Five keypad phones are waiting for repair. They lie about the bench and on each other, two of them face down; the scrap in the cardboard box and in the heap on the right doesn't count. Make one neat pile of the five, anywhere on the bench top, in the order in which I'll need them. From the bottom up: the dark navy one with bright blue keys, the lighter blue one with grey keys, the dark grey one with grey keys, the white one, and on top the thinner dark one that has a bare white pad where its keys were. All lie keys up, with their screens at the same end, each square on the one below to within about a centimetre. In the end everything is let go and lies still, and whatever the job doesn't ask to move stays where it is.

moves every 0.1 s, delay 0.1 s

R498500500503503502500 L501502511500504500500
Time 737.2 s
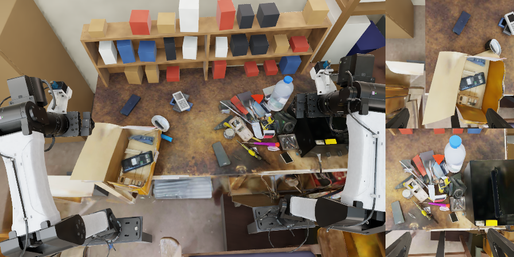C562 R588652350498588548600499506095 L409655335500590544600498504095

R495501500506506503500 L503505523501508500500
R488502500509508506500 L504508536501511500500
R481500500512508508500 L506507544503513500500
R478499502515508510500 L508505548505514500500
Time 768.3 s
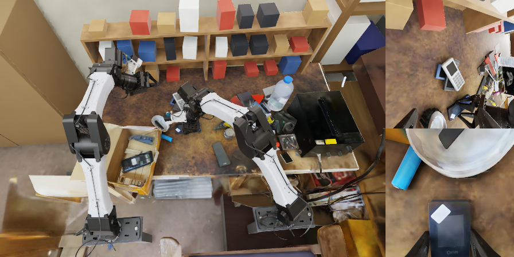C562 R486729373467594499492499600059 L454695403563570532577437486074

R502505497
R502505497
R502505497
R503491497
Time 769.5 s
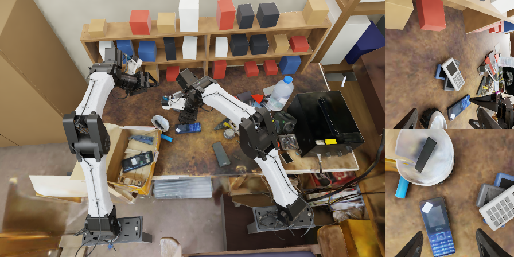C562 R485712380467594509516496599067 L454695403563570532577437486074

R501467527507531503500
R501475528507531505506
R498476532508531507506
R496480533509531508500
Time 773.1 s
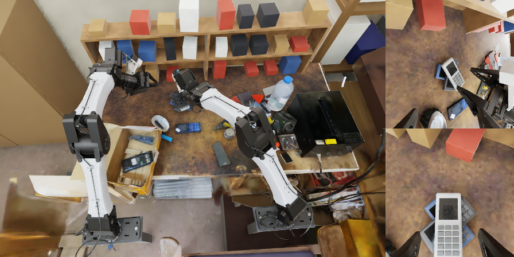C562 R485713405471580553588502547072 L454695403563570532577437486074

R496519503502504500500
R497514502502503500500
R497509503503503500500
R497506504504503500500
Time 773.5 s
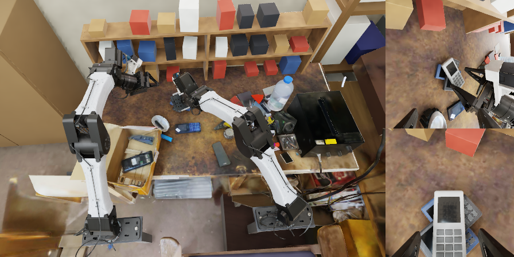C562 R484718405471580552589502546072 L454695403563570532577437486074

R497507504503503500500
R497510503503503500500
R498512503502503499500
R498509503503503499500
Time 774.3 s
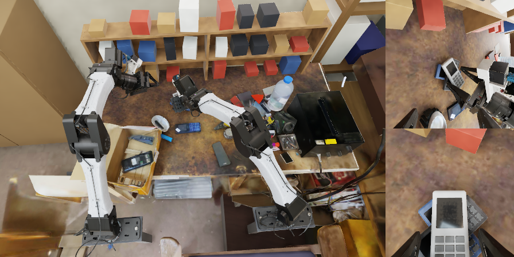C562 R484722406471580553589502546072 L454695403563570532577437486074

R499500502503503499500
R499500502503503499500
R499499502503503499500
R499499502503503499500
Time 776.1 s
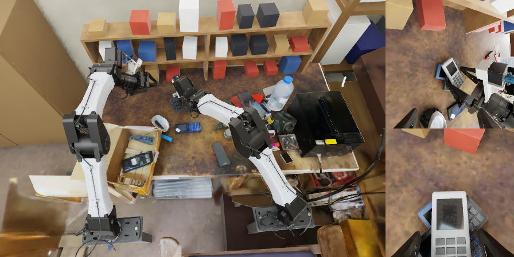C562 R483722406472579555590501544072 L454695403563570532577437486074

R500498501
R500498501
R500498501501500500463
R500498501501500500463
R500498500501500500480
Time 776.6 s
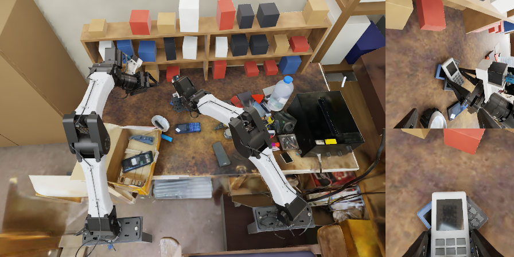C562 R483722406472579555590501544050 L454695403563570532577437486074

R500499500500500500492
R500499500500500500492
R500499500500500500492
R501486499
R501473498
R513458506499493499490
R525443516499486499490
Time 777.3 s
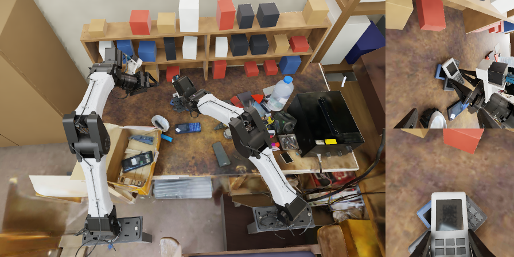C562 R484722406473580554590500544044 L454695403563570532577437486074

R532447525500482500490
R540455531501482501490
R538466528501482502490
R520474512500483502490
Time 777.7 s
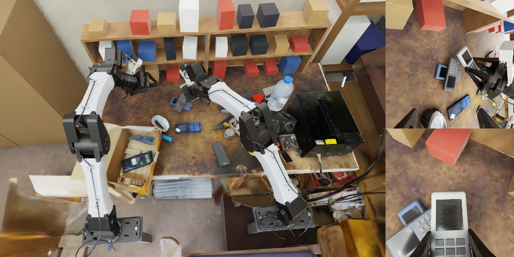C562 R496714415470581550585499552044 L454695403563570532577437486074

R512486510501482503490
R509500509501480503490
R513511512501480503490
R514511513501484503490
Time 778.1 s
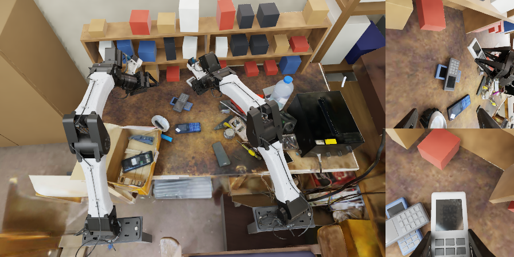C562 R502712420463580546577500563044 L454695403563570532577437486074

R510511510502488503490
R500506506503490504490
R492503502504490505490
R490507499503491505490
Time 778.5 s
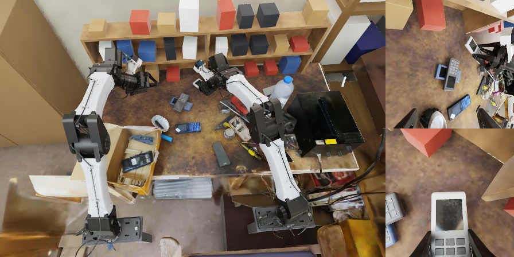C562 R509719424460581543573500568044 L454695403563570532577437486074

R493508498501493504490
R495507499501494503490
R496504500501494503490
R497504500501495503490
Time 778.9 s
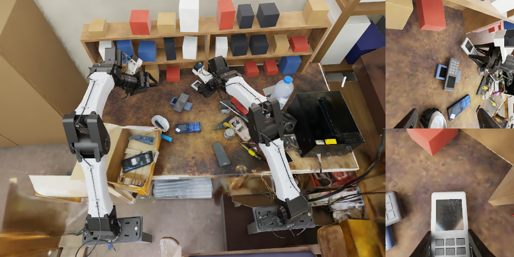C562 R508722424458580543571500571044 L454695403563570532577437486074

R497506499500495503490
R497505498500495503490
R498505498500495503490
R498504498500495503490
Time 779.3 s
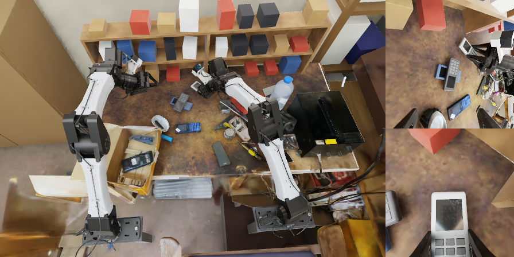C562 R507724424457580542569500572044 L454695403563570532577437486074

R498502499500496503490
R499500499500496503490
R499499499500496503490
R499498499500496503490
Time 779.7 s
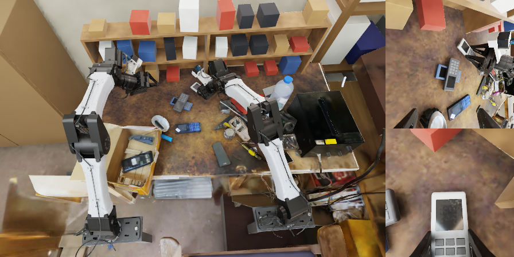C562 R507725424456579542569500573044 L454695403563570532577437486074

R499498499500497503490
R499499499500497503490
R499499498500497503490
R499498498500497503490
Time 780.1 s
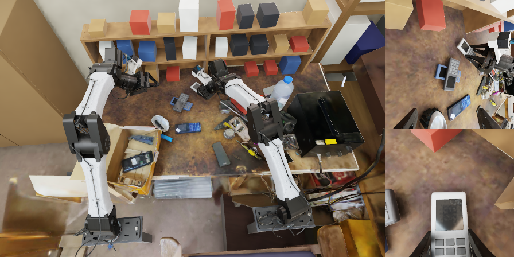C562 R507726424456579542568499573044 L454695403563570532577437486074

R499497499500497503490
R499495500500497503490
R499494500500497503490
R499494500500497503490
R499494500500497503490
R499498500500497503490
R500502501500496503490
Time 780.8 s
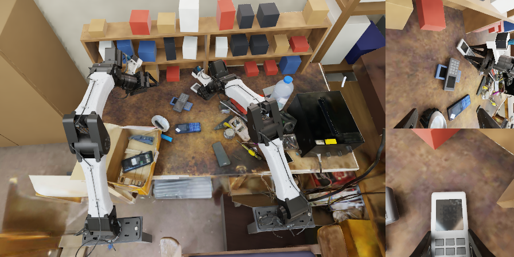C562 R507726423456579542568500573044 L454695403563570532577437486074

R500504501500497502490
R500507501500497502490
R499505500501497502490
R498502500501497502490
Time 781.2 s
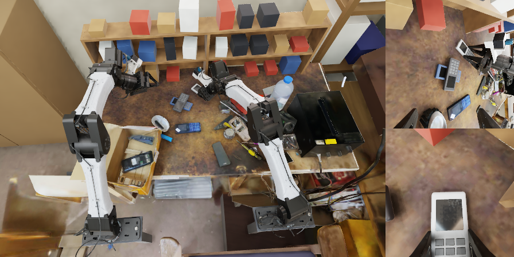C562 R507728424455579541568500574044 L454695403563570532577437486074

R499502499500497501490
R499502499
R500502499500498501523
R499502498499498501523
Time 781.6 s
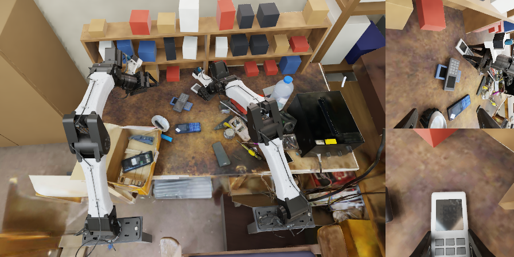C562 R507728424454579542567500574047 L454695403563570532577437486074

R500502498499498501516
R500502498
R500502498
R500502498
R501490497 L503500500501500504500
R501479496 L507499500502501509500
R503465495 L515499501503503514500
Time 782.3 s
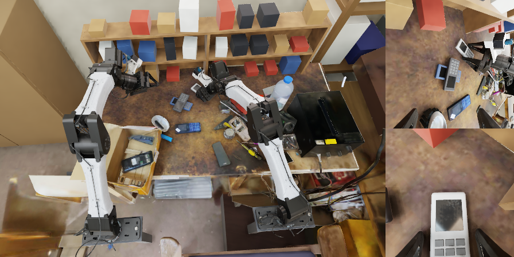C562 R507728424454579542567500574066 L455695403563571532577438486074

R504450494 L522497501505504518500
R505442494 L522498501504504518500
R508432490502498502507 L520506499503504519500
R511427487503498503507 L518509500503504520500
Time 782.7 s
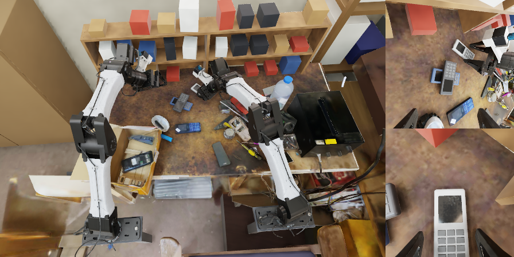C562 R508724423456581539567501574067 L463692404555576534583450477074

R512430485503497503500 L515512500502503520500
R517442477501497502500 L518517500502503520500
R522456469500497501500 L519519500503503521500
R523468466498497501500 L516519500503503520500
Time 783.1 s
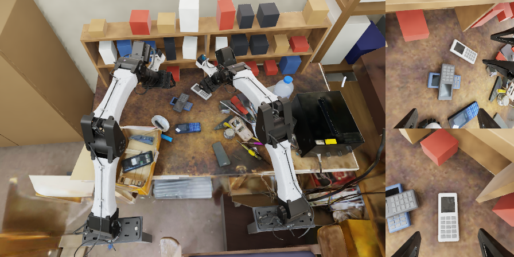C562 R512707420454579542567500574072 L472693404545582536589465469074

R518480473500497502500 L517526502505503521500
R511489483502497503500 L516531503506503521500
R507496487502497503500 L512532505506502519500
R503495491503498503500 L506536506505501516500
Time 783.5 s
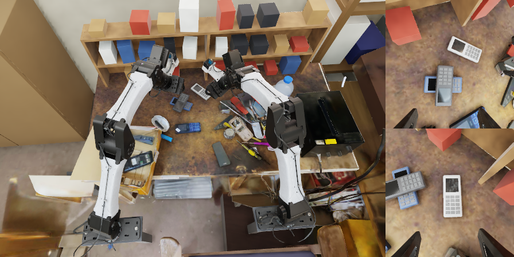C562 R518706411455581538567502574072 L480698403533586539591482462074

R502488495504498503500 L499536507504499512500
R501481497505498504500 L494534507503498510500
R501477499506498504500 L494528507503498508500
R500477498505498503500 L496518506503499506500
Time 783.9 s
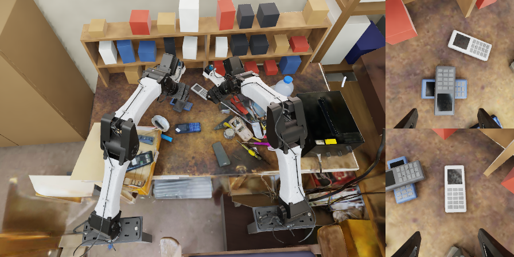C562 R519711409455581537567502574072 L482707404525588541591492460074

R500479498504498503500 L499517504503499505500
R500480497504498503500 L500517503502499505500
R501481496503498503500 L500519501501499505500
R501482495503498503500 L499517501501499505500
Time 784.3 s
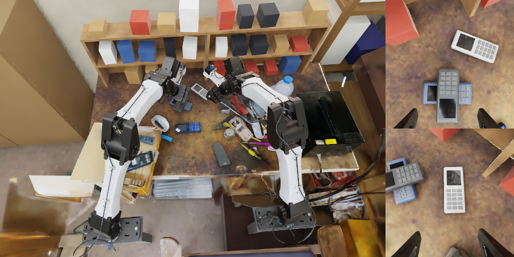C562 R519711409455580539567502574072 L482709405523587543592495460074

R501480496503498503500 L498517501500499504500
R501479497503498503500 L497518500500499504500
R500478498503498503500 L498519500500499504500
R500478498503498503500 L498517499500499505500
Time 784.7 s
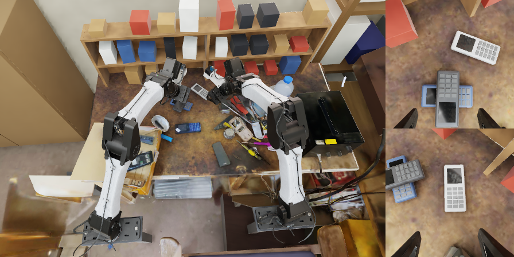C562 R519712409455581538567502574072 L482711405523587544592496460074

R500478497503498503500 L498514500500499504500
R500478497503498503500 L498512500500500504500
R500478497503498503500 L497512499500499504500
R500478497503498503500 L497512499499499504500
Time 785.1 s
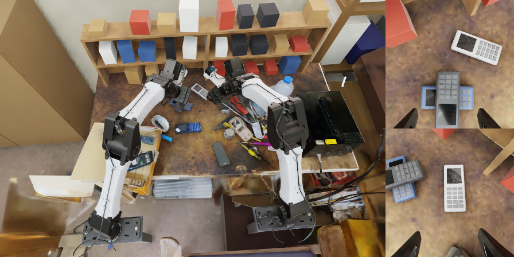C562 R519712409455581538567502574072 L483712406522587545592497460074

R500478497503498503500 L497512498499499504500
R500480498503498502500 L497511498499499503500
R499488499 L497511498499499503500
R500499498 L497511498499499503500
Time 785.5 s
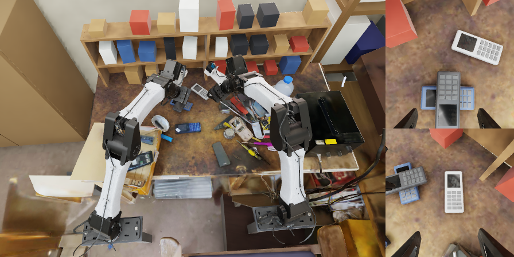C562 R519706409453578541566501575072 L483712406522587545592497460074

R500505498 L497511498499499503500
R500505498 L497511498499499503500
R500505498 L497509498499499503500
R500505498 L499506499
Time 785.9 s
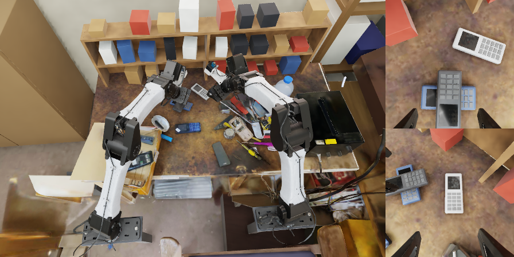C562 R519705409452578541565500576072 L482713405521587544592498460074

R500505498 L500504500
R500505498 L500502500
R500505498
R500505498
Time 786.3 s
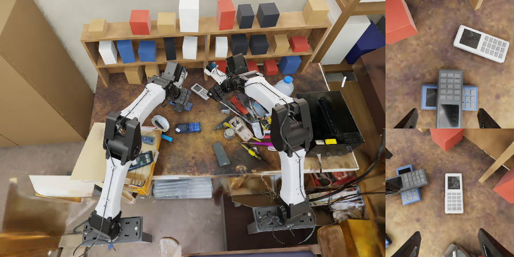C562 R519705409452578541565500576072 L482715405520588544592499461074

R500505498
R500505498 L501510500500501500500
R500504499 L501517499
R500504499 L502522499500502500500
R500504499 L503520499
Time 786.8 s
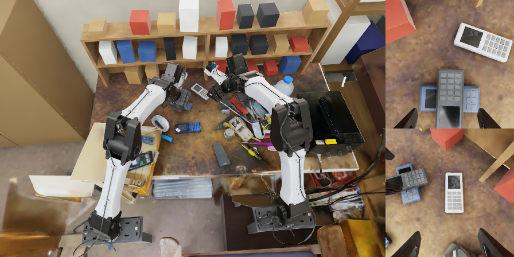C562 R519705409452578541565501576072 L482718405519588544592499461074

R500504499 L503511502
R500504499 L504506503
R500504500 L503505503
R500504500 L503508502
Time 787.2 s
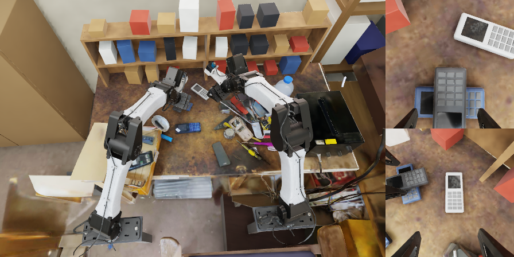C562 R519705409452578541565501576072 L482722405519588544592500460074

R500504500 L502511500
R500504500 L502512500
R500504500 L502510500
R500503500 L502506500
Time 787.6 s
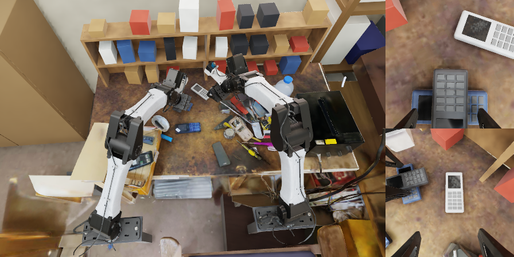C562 R519705409452578541565501576072 L482725405520588544592500460074

R500503500 L502503500
R500503500 L502502499
R500503500 L502501499
R500503500 L502501499
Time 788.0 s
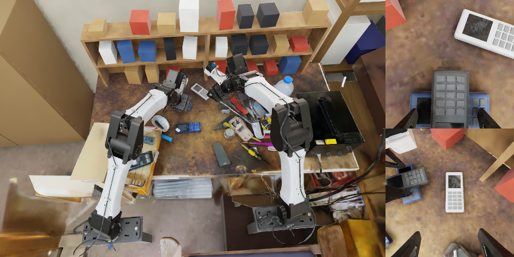C562 R519705409452578540565501576072 L482726405520587544592500460074

R500503500 L502501499
R499503500 L501501499
R500503500 L501501499
R500503500 L501501499
R500503500 L501502499
R500503500 L501501499
R500503500 L501501499
R500503500 L501501499
R500503500 L501501499
R500503500 L501501499
R500503500 L501501499
R500503500
R500503500 L501501499500501500461
R500503500 L501501499500501500461
R500502500 L500501499500501499480
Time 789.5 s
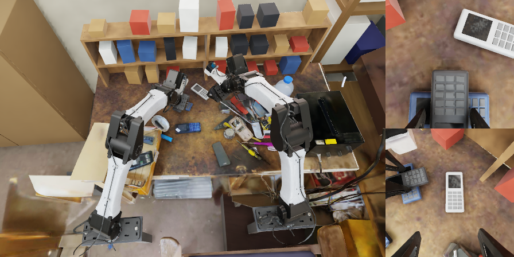C562 R519706408452578540565501576072 L482726405520587544591500459050

L500500499500500499492
L500500499500500500492
L499501499499500500492
L499489497
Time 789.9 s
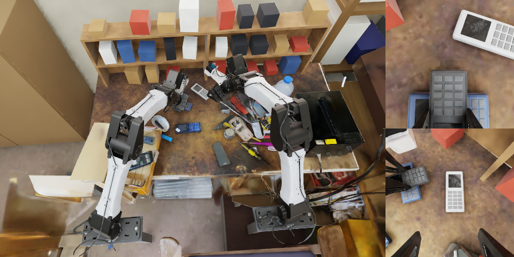C562 R519706408452578540565501576072 L483726406520587545591500459044

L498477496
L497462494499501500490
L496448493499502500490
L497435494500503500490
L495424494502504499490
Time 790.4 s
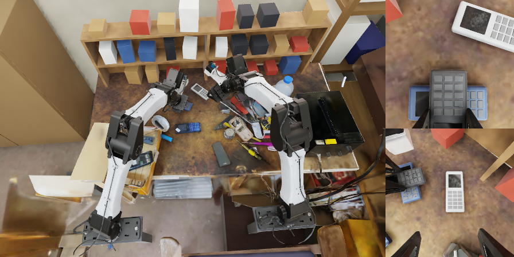C562 R519706408452578540565501576072 L482724403519590540591500458043

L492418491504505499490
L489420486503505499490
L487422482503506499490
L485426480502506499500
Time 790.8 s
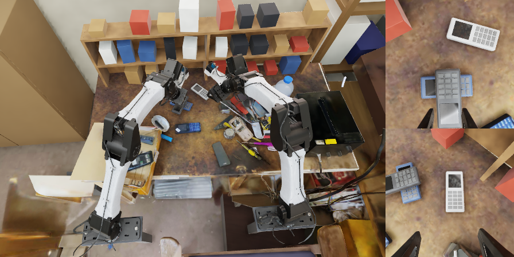C562 R519706408452578540565501576072 L482709401520590539588500453034

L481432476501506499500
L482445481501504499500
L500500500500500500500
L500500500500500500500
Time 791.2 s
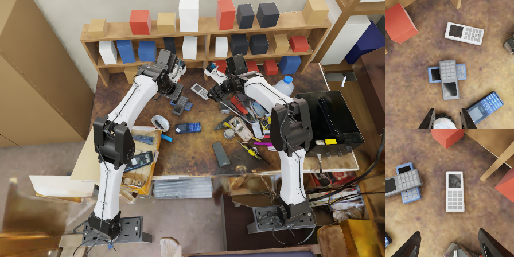C562 R519706408452578540565501576072 L479697396522590538585501448033

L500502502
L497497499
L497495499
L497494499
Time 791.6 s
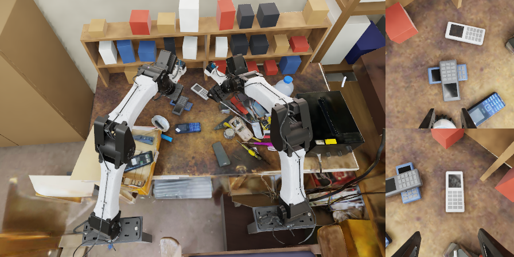C562 R519706408452578540565501576072 L479698397522590537585500448033

L498496499
L499498500
L500500500
hold
L500497500
L500496501
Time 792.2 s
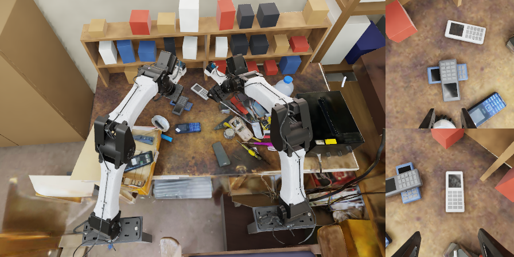C562 R519706408452578540565501576072 L479699397522590537585500448033

L500496501
L499496500
L499496500
L499496500
L499495500
L500494501
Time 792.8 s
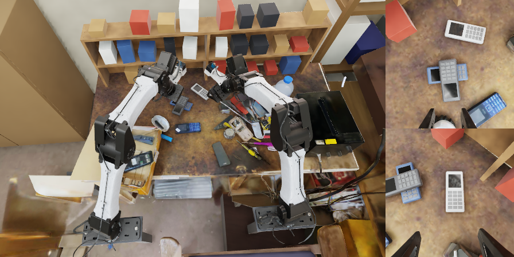C562 R519706408452578540565501576072 L479700397522590537585500448033

L500494501
L500494501
L499494501
L499494501
L499494501
L500494501
L499494501
L500494501
L499494501
L499494501
L500494501
L500494501
L499494501
L499494501
L499494501
L499494501
L499494501
L499494501
L499494501
L500494500
L500495501
L500495501
L501495502499497500505
L503496504498494500505
L505510506497491500539
L504525503495490501536
L502533501493491502518
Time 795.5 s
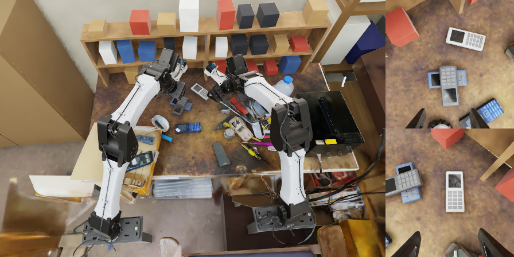C562 R519706408452578540565501576072 L481699399522590538587500451064

L501531502495493501500
L499522503498494501500
L499513502500496500500
L499511503501497500500
